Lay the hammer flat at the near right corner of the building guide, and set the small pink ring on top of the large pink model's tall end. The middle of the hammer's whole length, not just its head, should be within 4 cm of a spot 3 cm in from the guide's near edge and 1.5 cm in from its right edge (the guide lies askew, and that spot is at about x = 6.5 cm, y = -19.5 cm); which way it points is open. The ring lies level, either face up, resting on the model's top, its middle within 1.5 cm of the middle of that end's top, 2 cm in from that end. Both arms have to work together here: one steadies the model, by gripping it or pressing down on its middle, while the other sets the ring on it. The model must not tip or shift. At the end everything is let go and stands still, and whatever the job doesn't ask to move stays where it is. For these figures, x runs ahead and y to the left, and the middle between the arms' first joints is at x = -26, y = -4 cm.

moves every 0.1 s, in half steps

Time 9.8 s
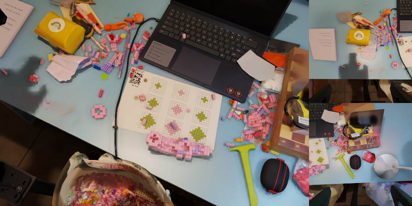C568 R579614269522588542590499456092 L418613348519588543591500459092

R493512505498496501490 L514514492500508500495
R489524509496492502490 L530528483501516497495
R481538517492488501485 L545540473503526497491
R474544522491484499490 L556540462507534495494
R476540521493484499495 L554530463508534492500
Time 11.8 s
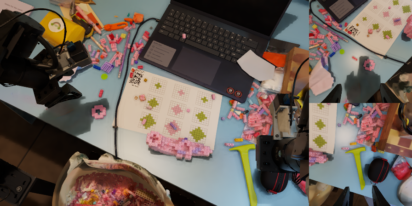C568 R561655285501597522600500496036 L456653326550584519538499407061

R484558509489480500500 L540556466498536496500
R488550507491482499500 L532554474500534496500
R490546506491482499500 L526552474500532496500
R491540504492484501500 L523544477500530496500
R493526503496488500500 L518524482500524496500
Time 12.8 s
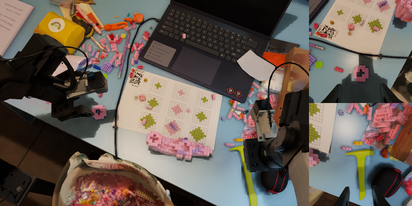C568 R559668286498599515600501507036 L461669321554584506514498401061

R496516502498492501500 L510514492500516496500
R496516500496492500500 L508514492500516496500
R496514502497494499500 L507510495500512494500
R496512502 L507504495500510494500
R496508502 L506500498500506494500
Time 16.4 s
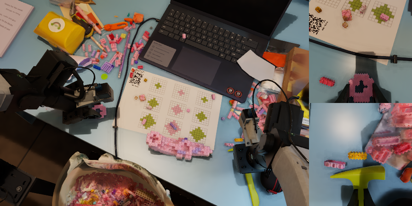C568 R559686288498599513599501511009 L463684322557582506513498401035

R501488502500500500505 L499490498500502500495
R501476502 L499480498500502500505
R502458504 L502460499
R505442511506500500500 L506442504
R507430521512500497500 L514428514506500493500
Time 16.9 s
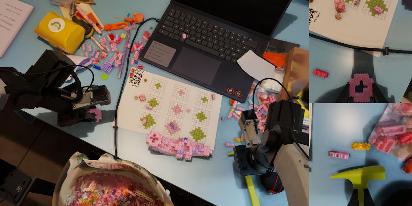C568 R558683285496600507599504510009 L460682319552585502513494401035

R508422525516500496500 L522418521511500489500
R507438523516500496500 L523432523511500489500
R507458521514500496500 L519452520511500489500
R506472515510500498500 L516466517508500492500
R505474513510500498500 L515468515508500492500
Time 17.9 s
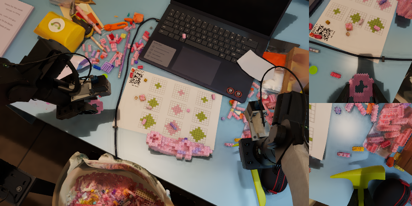C568 R559674288498599513599501510009 L463673321556583505512498401035

L502498504
hold
hold
hold
hold
R485500515500492500500 L508490494500504500500
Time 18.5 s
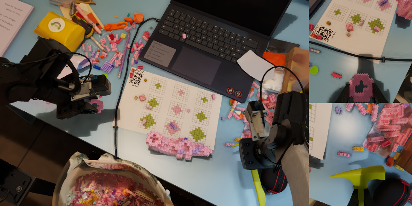C568 R559674288498599513599501510009 L463673322556583506512498401035

R467498529500486500500 L517480489500506500500
R446500546500478500500 L528470480500510500500
R433512552496472502500 L534466473500512500500
R433522547492474501500 L534468473500510500500
R434528545492472501500 L538472471498510501500
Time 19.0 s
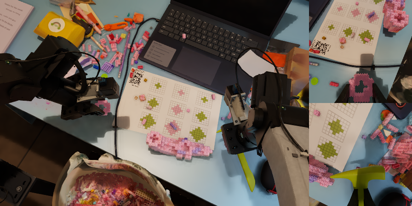C568 R549671299496599516597500525009 L470666317557582502503500400035

R433528547492472501500 L539476469496510502500
R432528550492472501500 L543480467496510502500
R435546547492474501500 L552492459495512504500
R441562542494480500500 L554504454496512506500
R457562527494486500500 L545510462494508507500
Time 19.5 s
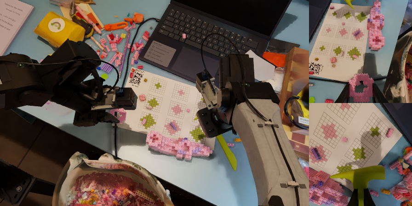C568 R537675309494599515592500539009 L481660309558581496492501400035

R473556513492490501500 L536514468494506507500
R485544506494494500500 L535516475496504506500
R492540506496496500500 L532516474496506506500
R492540501496496500500 L528518478496504506500
R490540498494496500500 L522514486
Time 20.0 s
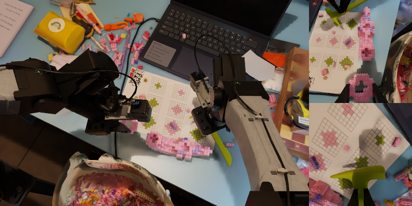C568 R535678312494599516591499541009 L487660304557582492486500401035

R490544491492496501500 L519516488497500503500
R491546489489496500500 L517516489497500503500
R490548487489496500500 L517516489497502503500
R489548485489496500500 L518514490
R489548485489496500500 L520514490499502503500
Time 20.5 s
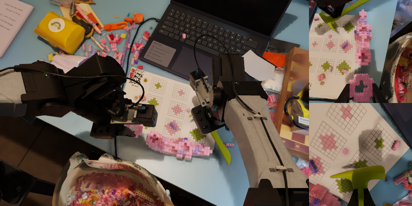C568 R535679313494598517591499541009 L490660301556582490484499401035

R490548482489496500500 L518514490
R492548480487496501500 L512514493
R491548478487496501500 L507514497
R493548477487496501500 L506514500
R493548477487496501500 L506514500
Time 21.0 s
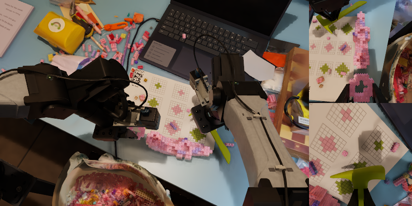C568 R535679313494598517591499541009 L491661300556582490483500401035

R493548477485496500500 L506514500
R493538479487496501500 L504512498
R495520487494496500500 L502506499
R498506494
hold
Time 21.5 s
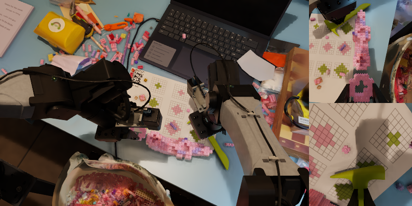C568 R534685310494599511591501542009 L492662300555583490484499401035

hold
hold
R498500501500500500529
R498500501500500500529
R498500501500502500517
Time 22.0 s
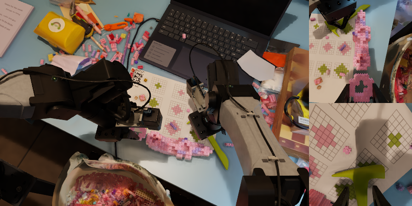C568 R534685310494599511590501543037 L492662300555583490484499401035

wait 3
R501482502502502504500
R501464502505504507500
R499444503513510521500
R499424507522518532500
R492410501529522540500
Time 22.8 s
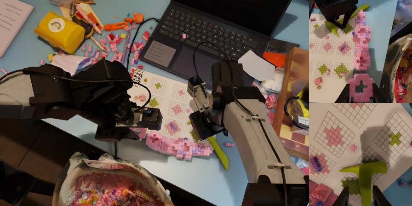C568 R533681310486598515591507540038 L492662300555583490484499401035

R488406498533524543500
R473420483530524546495
R465434473527524549495
R459450463525524550490
R455458458523524551490
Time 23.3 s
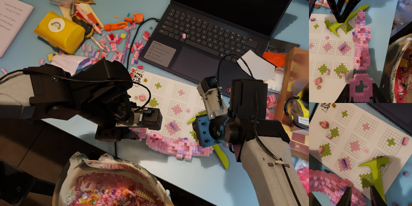C568 R528671306465585539592524531028 L492662300555583490484499401035

R453466455521524552490
R455470454521524552490
R455476454519524551490 L506502500
R454482452517522551491 L510502498
R463496459512520545493 L517502495499500498500
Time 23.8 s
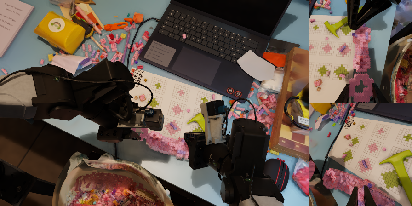C568 R520670299451563560587543525010 L493662300556583490483499401035

R467510462505516539494 L520502496
R478520472495510524495 L524504494498500496500
R487520479488506514500 L524504494
R497510493490502508500 L517504495
R498512496493502505500 L516502496499498498500
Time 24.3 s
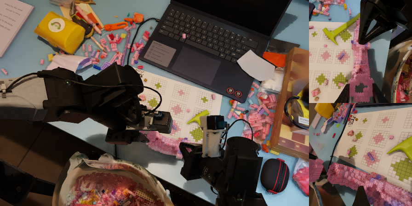C568 R517674295448559562582553519000 L498663299557581489482499402035

R498512496494500502500 L516502498
R500508496494500502500 L516504496
R501506497 L510504498
R501506497496500502500 L510504498502498499500
R501508497496500500500 L513502499
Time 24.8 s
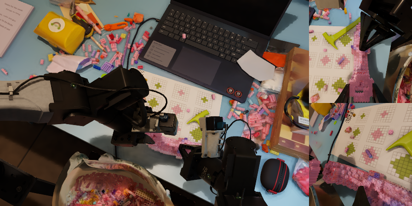C568 R517676294447560560582554518000 L501663298558581489483500402035

R501506497 L511502500
R501506497 L505504502
R501506497 L501502502
R501506497
R501506497
R501506497
R501506497
R501506497
R501504497
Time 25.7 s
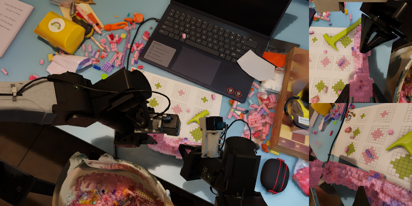C568 R517676294447560560582554518000 L502663298559581490483500401035

R501506497 L500508500
R501504497 L500514500499500503500
R501504497 L496522500
R501504497 L493526499499500507500
R501504497 L493526499499500507500
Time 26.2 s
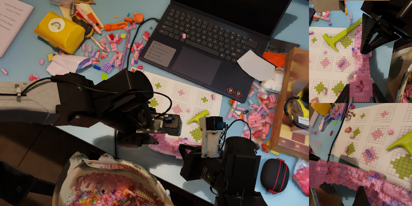C568 R517676294447560560582554518000 L503665298559580490483500401035

R501504497 L492524497499500507500
R501504497 L492522497499500507500
R501504497 L492520497498500505500
R501504497 L493518499
R501504497 L491514499
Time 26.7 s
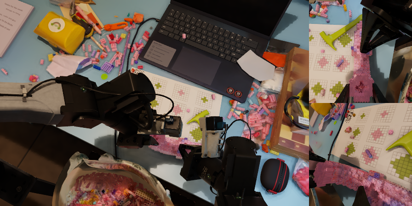C568 R517676294447560560582554518000 L503667298557582490484500401035

R501506497 L491514499
R501504497 L491512499
R501506497 L490512498
R501506497 L490512498
R501506497 L490512498
R501504497 L490512498
R501506497 L490512498
R501504497 L493508499
R501506497 L496504500
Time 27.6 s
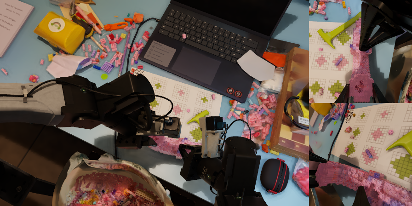C568 R517676294447560560582554518000 L502668298556582490484499401035

R501504497
R501506497
R501504497
R501506497
R501504497 L499502498
R501506497 L499504498
R501504497 L499504498499500503540
R501506497 L502502499501500502540
R501504497 L502502499500500500521
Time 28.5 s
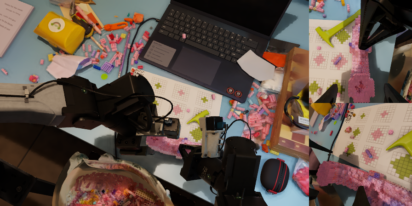C568 R517676294447560560582554518000 L502669298555583490484498401073

R501504497
R501506497
R501504497
R501504497
R501504497
R501504497 L501482502500500496500
R501504497 L501466502501500493500
R500484500503500503500 L500436500502500484500
R501464502512500504500 L502406499503500477500
R500426504525500507509 L501378497503502471500
R499388507539502510509 L498372496502502469500
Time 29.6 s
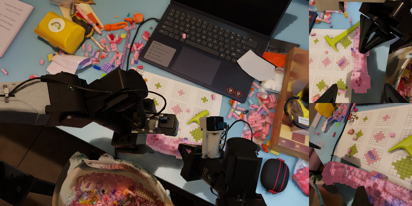C568 R516672294447556563582554521005 L501660297561578490483501401074

R498376510544500512540 L502382499503500471500
R497386508540500512540 L503388503503500471500
R499428503524500510525 L504414505502498478500
R504458498514502507506 L503434507502498484500
R506476498509502505500 L504450509502498488500
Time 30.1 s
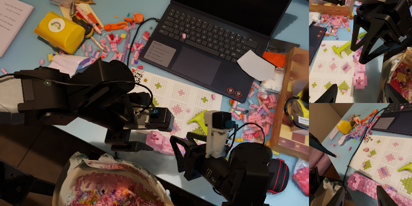C568 R515658296444542571579553531049 L501650296568572490482503402074

R506478500506502504500 L504454509502498488500
R506478500508502503500 L506454508502498488500
R507476501508502503500 L506454508502498488500
R504480500505502502500 L505458507502500490500
R502490499 L502474504501500493500
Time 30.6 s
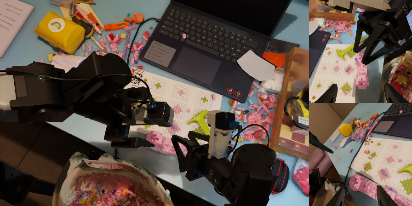C568 R515656296444540573579553532049 L502645297571570491483504402074

R500496500 L500490500
hold
hold
hold
hold
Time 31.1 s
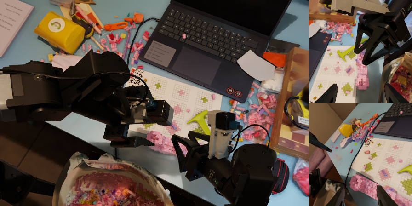C568 R515655296444539573578553532049 L502643297572568491483505402074

hold
hold
hold
hold
hold
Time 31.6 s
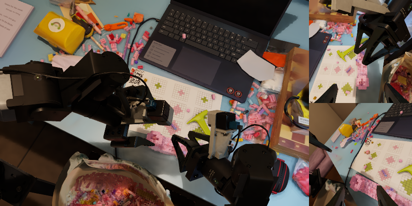C568 R515655296444539573578553532049 L502643297572568491483505402074

hold
hold
hold
hold
hold
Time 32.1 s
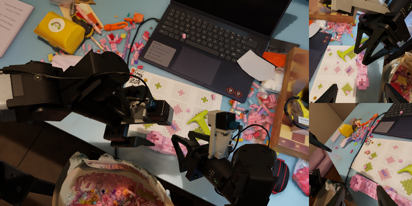C568 R515655296444539573578553532049 L502643297572568491483505402074

hold
hold
hold
hold
hold
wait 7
done
